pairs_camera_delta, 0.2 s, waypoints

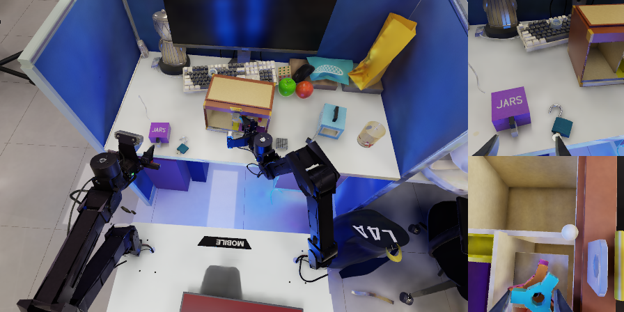R 40 -136 995, -36 -75 55, -2 -59 -81, 27. L -285 -34 820, 25 -63 74, 96 24 -12, 41. Camera 908, 2 -48 -88

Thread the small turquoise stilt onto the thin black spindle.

R: position x=+0 y=-4 z=+5 rotation rx=-0.4 ry=+0.2 rz=-0.3 grip=-10 | L: grip=+1
